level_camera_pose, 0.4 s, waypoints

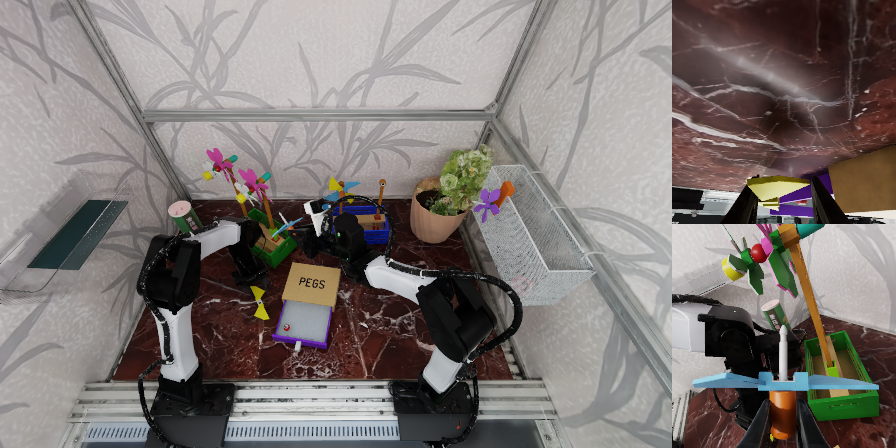R -117 621 496, -88 14 46, 48 38 80, 17. L -248 835 425, 21 92 -33, 85 0 53, 34. Camera 878, 0 76 65, 100 0 0
R471655374412514546548538580017 L438709356521592467585500553034

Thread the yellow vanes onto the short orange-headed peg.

R469636371417484554534562570000 L438709356521592467585500553000
